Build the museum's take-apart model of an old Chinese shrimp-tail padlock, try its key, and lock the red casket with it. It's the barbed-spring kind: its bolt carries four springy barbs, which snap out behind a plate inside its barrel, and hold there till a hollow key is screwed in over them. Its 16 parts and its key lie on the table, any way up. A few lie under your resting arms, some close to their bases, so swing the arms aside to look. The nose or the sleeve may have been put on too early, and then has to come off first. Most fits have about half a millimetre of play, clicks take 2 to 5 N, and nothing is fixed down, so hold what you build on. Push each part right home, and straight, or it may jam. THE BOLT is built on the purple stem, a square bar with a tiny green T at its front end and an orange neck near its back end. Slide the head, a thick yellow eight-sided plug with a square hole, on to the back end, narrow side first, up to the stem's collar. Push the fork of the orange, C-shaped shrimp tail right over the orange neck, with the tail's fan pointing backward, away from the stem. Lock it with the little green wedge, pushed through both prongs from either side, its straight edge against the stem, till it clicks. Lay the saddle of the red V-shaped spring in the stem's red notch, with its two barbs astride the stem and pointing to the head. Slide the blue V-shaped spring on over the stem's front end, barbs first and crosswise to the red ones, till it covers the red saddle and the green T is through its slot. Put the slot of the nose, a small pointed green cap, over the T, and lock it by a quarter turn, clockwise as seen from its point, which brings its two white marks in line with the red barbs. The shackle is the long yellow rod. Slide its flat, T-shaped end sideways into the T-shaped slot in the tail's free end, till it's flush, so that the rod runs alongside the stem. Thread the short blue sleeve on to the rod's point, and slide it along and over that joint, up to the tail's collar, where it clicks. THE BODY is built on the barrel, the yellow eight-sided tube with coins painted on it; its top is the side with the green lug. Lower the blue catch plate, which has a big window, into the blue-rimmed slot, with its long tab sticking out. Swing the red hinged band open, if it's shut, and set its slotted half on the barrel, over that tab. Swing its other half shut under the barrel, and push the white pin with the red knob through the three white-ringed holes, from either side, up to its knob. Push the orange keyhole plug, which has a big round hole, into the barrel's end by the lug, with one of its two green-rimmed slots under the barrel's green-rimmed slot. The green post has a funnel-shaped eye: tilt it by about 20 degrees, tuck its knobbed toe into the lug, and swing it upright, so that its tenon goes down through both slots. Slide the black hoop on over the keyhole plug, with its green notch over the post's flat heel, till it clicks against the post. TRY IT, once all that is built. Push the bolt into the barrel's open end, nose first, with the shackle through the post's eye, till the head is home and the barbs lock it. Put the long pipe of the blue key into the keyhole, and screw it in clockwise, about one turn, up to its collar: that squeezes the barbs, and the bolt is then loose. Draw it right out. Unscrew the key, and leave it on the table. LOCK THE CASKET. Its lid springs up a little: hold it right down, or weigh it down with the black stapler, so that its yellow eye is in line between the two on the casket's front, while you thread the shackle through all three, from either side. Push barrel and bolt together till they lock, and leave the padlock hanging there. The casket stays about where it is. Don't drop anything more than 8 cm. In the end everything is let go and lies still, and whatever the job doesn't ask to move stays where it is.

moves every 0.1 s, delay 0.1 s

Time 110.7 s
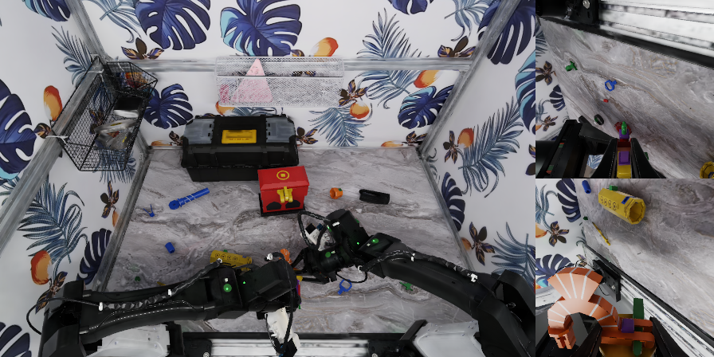C551 R514691324420560490560580498040 L515685306560578518422562491013

hold
L501500500
L502501501
L503502501499501499490
L504503501
L504502501499502498490
L505503501
